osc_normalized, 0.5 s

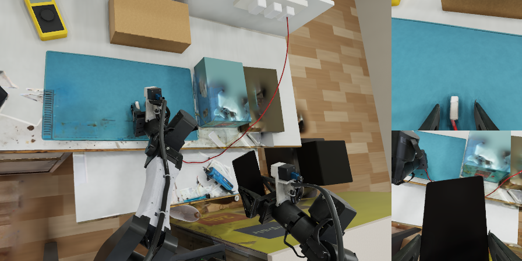R 255 -249 224, 61 14 -78, 20 -98 -2, 78. L 508 -26 14, 76 17 -63, 21 -98 -2, 39. Camera 298 209 782, 16 -47 -87, -9 -88 46

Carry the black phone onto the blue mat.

[0.004, -0.003, 0.005, -0.003, -0.005, 0.002, 0.20, 0.000, -0.004, 0.023, 0.001, -0.017, 0.007, 1.00]
